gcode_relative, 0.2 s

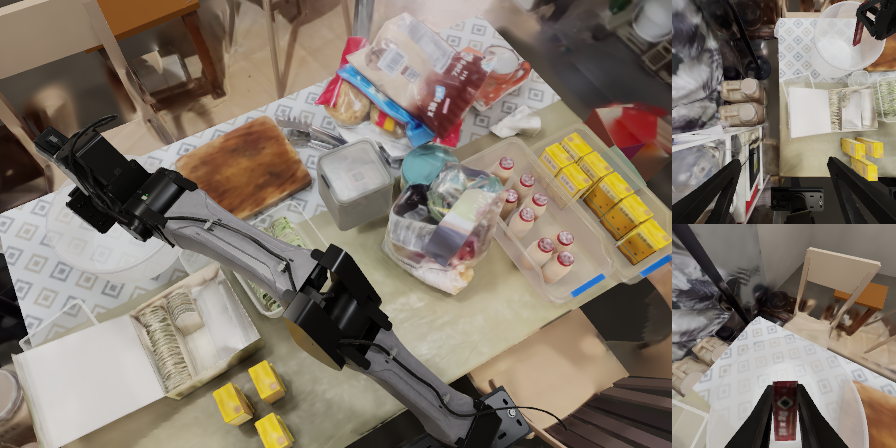R 587 95 180, 71 41 -58, 50 -87 0, 25. L 280 291 306, 47 1 -88, 1 -100 -1, 92. Camera 76 -56 828, 38 -21 -90, -48 -88 0

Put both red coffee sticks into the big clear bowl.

T1 G91 G1 X3.5 Y1.7 Z-24.9 A-0.7 B1.0 C0.0 S0.0
